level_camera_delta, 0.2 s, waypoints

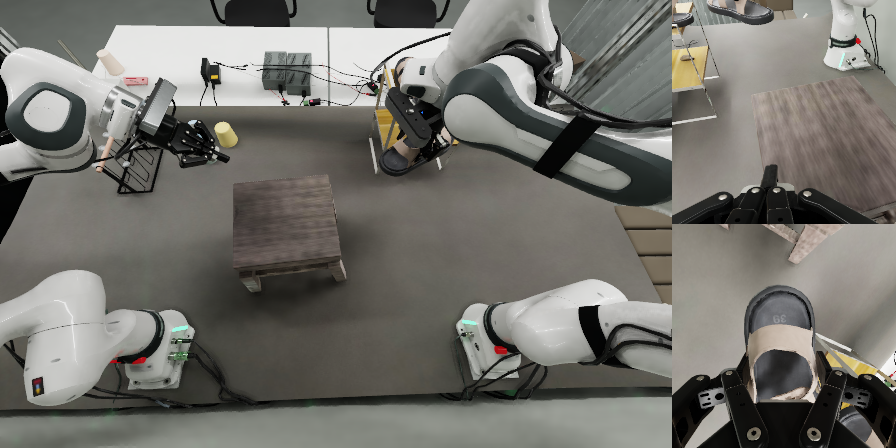R 194 519 433, -9 99 10, -52 -13 85, 69. L -267 534 405, 78 63 -7, -9 0 -100, 1. Camera 932, 2 92 40, 100 -2 0

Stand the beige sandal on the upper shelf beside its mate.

R543495501500492500475 L500500500500500500499
